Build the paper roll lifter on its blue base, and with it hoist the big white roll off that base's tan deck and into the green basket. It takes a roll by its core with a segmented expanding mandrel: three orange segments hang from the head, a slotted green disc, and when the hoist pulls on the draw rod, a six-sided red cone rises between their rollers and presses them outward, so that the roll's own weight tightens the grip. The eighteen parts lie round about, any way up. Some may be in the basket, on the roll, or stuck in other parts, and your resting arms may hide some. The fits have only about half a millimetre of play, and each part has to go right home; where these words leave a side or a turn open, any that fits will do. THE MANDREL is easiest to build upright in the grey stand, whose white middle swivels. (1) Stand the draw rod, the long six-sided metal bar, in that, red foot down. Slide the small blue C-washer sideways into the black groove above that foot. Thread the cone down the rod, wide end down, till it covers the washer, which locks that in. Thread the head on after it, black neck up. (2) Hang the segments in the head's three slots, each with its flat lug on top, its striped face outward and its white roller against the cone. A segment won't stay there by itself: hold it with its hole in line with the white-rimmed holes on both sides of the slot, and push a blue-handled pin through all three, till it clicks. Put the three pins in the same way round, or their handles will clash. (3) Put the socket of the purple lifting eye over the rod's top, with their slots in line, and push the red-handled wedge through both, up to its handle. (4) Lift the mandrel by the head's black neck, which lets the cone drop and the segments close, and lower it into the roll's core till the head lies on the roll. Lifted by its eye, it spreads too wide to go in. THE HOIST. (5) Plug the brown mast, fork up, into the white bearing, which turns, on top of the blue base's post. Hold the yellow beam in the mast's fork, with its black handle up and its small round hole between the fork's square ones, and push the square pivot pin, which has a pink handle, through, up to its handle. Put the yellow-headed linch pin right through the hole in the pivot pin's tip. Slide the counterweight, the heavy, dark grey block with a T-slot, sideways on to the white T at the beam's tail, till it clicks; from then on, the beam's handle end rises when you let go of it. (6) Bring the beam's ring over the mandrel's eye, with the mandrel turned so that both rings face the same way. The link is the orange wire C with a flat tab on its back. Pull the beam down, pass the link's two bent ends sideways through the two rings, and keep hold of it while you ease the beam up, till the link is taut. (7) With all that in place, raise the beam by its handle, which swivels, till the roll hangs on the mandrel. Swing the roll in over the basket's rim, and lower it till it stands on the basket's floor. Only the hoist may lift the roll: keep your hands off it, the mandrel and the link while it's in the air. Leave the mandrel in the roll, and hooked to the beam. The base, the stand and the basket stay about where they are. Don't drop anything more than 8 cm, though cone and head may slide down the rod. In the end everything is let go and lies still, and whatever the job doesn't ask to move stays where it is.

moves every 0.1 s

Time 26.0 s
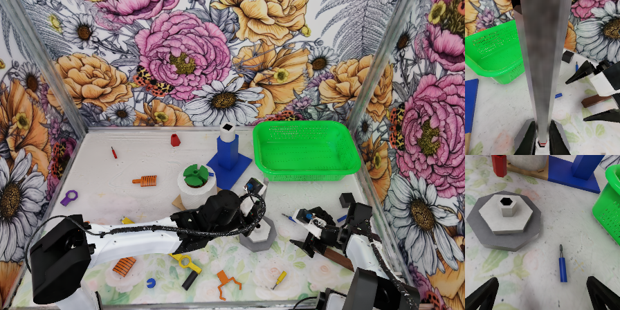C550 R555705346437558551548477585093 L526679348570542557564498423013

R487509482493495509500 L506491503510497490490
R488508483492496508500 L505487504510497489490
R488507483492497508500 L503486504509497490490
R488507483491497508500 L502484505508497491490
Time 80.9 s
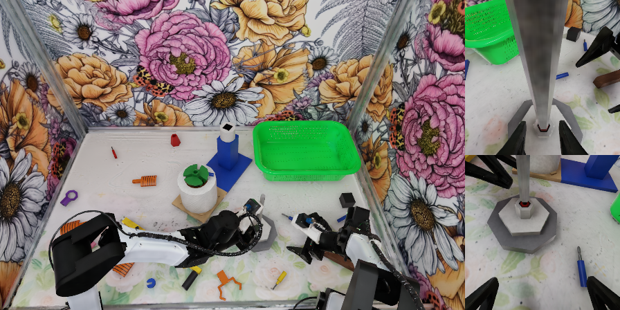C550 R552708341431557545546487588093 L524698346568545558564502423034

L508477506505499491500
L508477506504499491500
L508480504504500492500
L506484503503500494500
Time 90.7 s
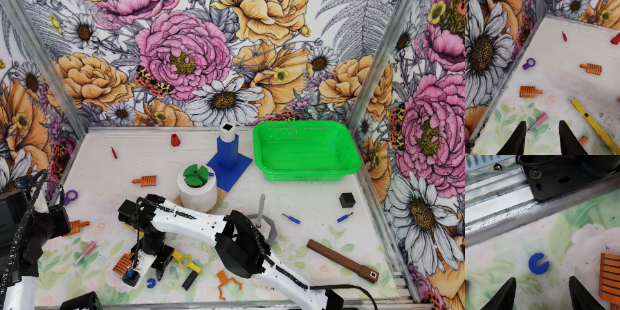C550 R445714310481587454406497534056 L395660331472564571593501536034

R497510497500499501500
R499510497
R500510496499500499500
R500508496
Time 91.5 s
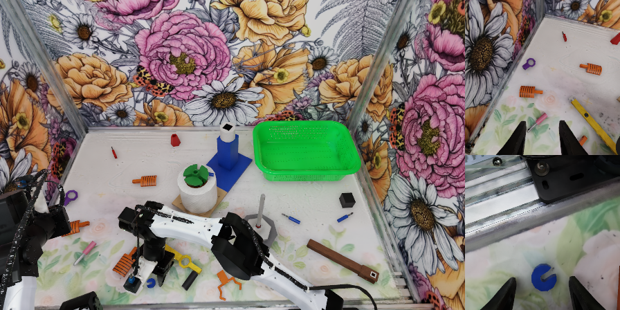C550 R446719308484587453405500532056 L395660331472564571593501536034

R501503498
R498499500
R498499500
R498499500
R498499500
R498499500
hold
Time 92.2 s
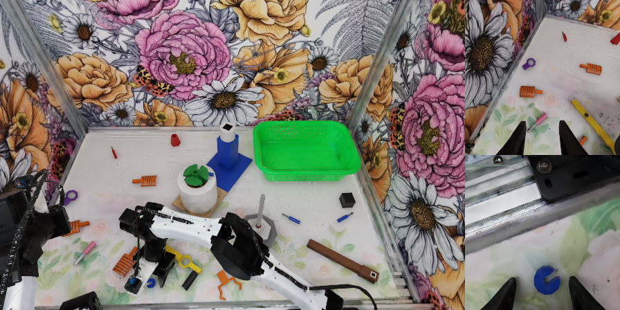C550 R447720307485587453405501533056 L395660331472564571593501536034

hold
R499499500500501500460
R499499500500500500460
R500499500500500500463
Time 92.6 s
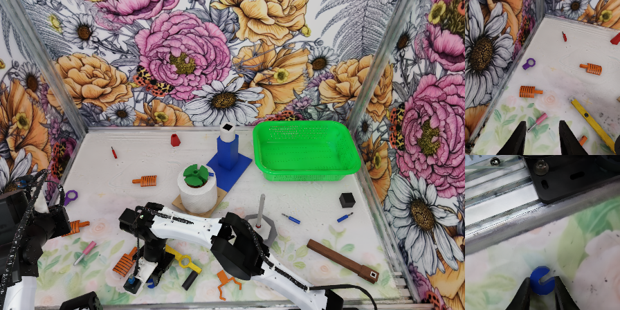C550 R446720307484587453406501534025 L395660331472564571593501536034

R501499500501500500475
R501499500501500499475
R501499500501500500475
hold
hold
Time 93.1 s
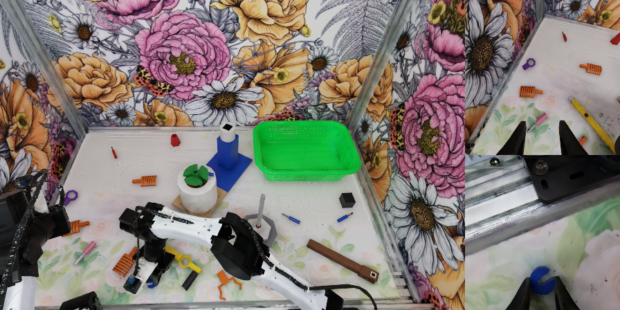C550 R446720307484587453406501534025 L395660331472564571593501536034

hold
hold
R505489500500500498490 L500506500499500499500
R508479501499501497490 L500511499497500499500
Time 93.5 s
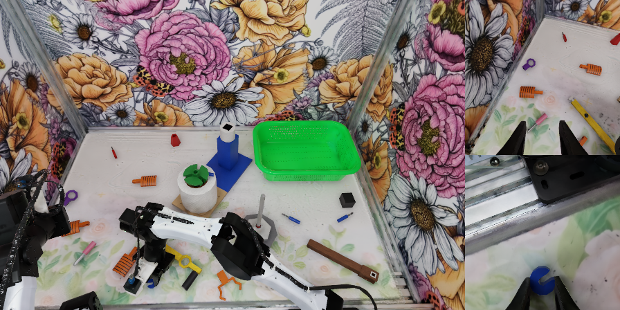C550 R447720307484587453406501534025 L395660331472564571593501536034

R504472500498501499490 L500511499497500499500
R498465498496502503490 L500509499
R489462504497503508490 L500505499
R484461509498505511490 L500505499
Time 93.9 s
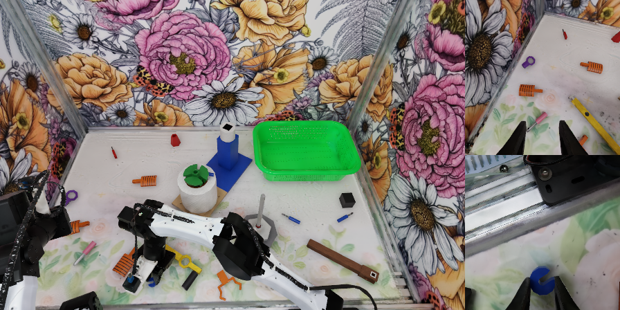C550 R447716308485587454406502534025 L395662331472565571593501536034

R484460513498507512490 L500504499
R487463513497509511490 L500504499
R487459517496511513490 L500503500
R486456521496513515490 L500503500
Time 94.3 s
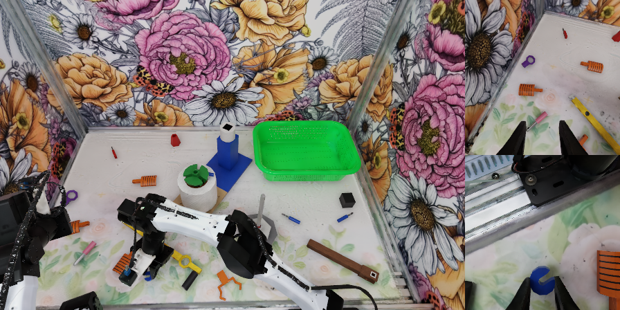C550 R445711311478587455409498541025 L395663331472565570593501536034

R484452526496515517490 L493493504504496502500
R483449529496517519490 L487483508509493503500
R485445533496519520490 L491474517516493502500
R488442536495520521490 L498469523521494500500
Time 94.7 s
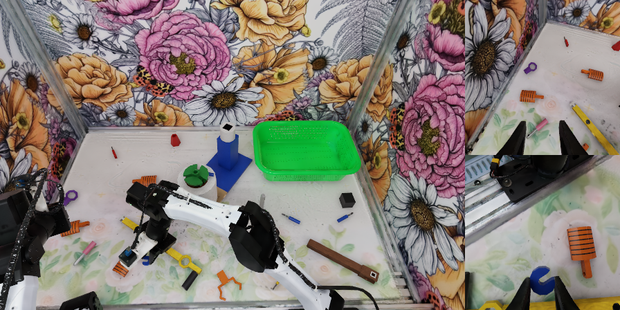C550 R444702320463584460418490556025 L394659334469559574592499539034

R491440537495520522490 L508468527523496496500
R494439537495520522490 L515468529524498493500
R493447528496515520490 L511472523521497492500
R495447527496515520490 L513473522521498490500
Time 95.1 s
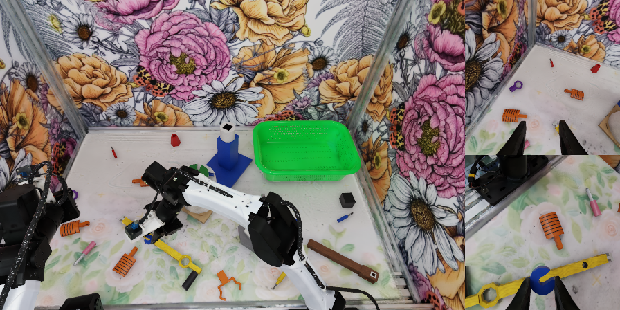C550 R446692330446578468433483572025 L399653342473546585593488536034

R498447527496515521490 L517471522521499488500
R499451523496512519490 L517474520518500489500
R501445528497513521490 L519472519519500487500
R503442530497514523490 L520472520519500485500
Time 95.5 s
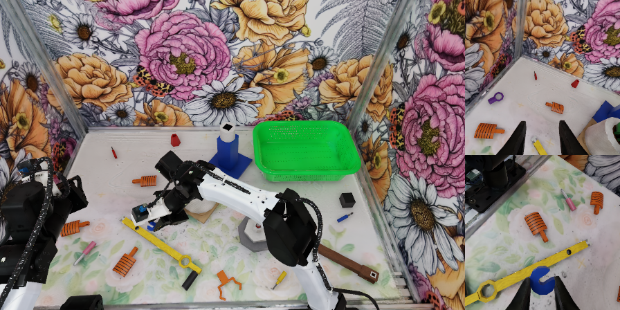C550 R450685337435571474447481583025 L406647347481533592592473529034

R503449524497511520490 L518477518516501487500
R505445526498512522490 L520475518516501485500
R505442528499512523490 L523473518517502483500
R505449522499510521490 L521476515515502485500
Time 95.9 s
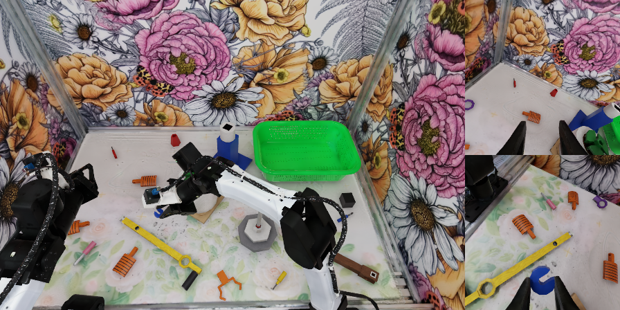C550 R455679344425563482462481591025 L414642352490522597588457519034

R506444527500511523490 L521475514515502484500
R508442528500511524490 L523473514515503482500
R506447523500508522490 L521476512513503484500
R508443527501509523490 L522475513513504483500
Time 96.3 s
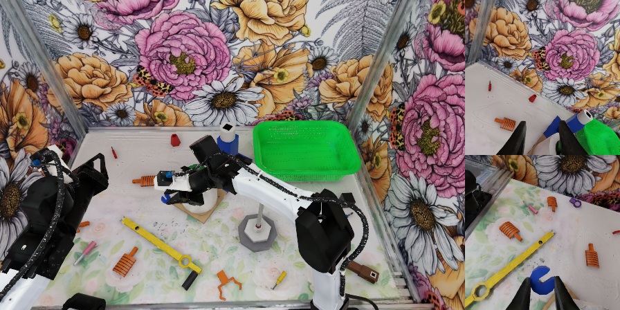C550 R459672351416554492478481596025 L422636356498512599582444509034

R510440527501510525490 L525474512514504481500
R508445522502507523490 L522476510512504484500
R511440524503508524490 L524476509512505482500
R513436525504508525490 L525473509512505480500
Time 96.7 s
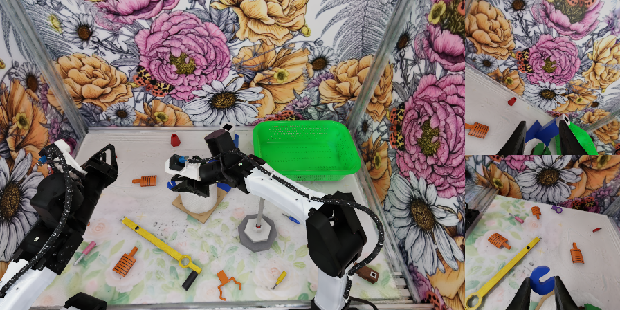C550 R463666357410544500491483598025 L429632360504503600575433499034

R512441521504506523490 L524476507511505482500
R517435524504507525490 L526471507512506481500
R521431525505507527490 L526464506514507479500
R526429525505507529490 L531463507514508477500
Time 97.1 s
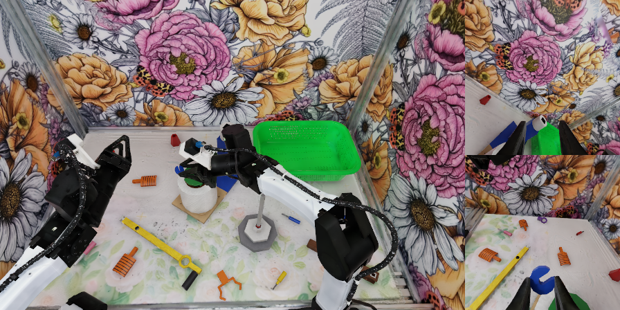C550 R469659365405531509506488599025 L438628363512494599563423488034

R528425523506506529490 L531462506514509476500
R523429517508504526490 L525465504512507478500
R524429511509502525490 L524465503512507478500
R527430509510502525490 L526464502512508478500
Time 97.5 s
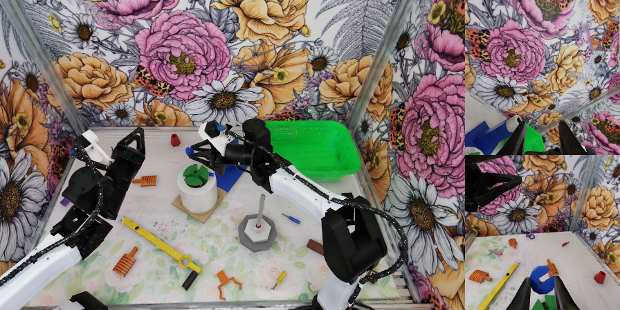C550 R476649373403513519518494598025 L449625366518484597547415477034

R528433508510502524490 L526466502511508479500
R532432505511501524490 L528468503511509479500
R534430502512500524490 L529469503511509478500
R535431499512499523490 L529470503510509478500
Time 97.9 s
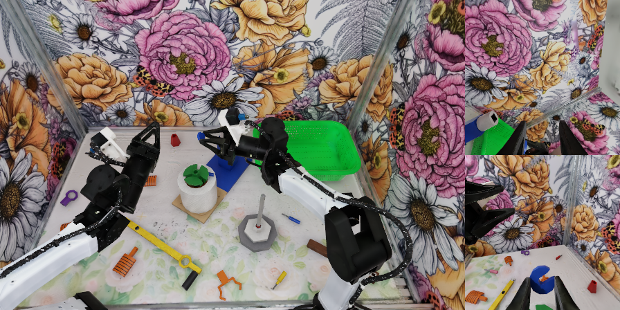C550 R486638379403494524525500597025 L460622370525475594529410468034

R539435499511500522490 L532473502509510477500
R543441499509501521490 L533474500509511476500
R540450498508501519490 L529476499509510478500
R538455499507501517490 L531480498508511477500
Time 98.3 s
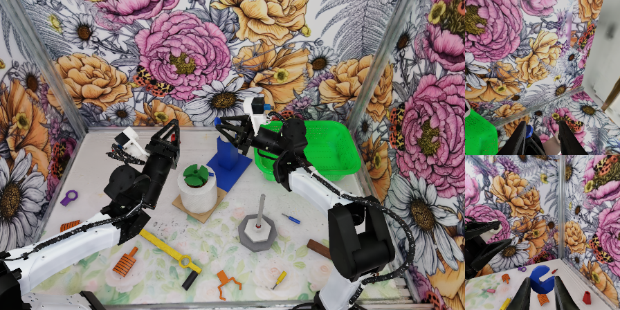C550 R497629383407479529528506596025 L472622372529467590510408462034

R536459498506500515490 L534482496508512476500
R530467497506500512490 L528481495507511478500
R523476498505500508490 L529488495505510481500
R515483498504499506490 L528492496504510482500
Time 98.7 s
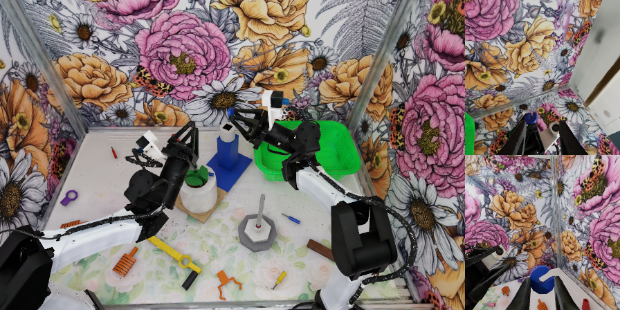C550 R504624384410471531529512595025 L483623372533459585492409460034

R512487499503499505490 L535498497502511483500
R511489500503499504490 L529500498501509487500
R510490500504500502490 L526501498500509491500
R507491500505500502490 L522498497500508493500
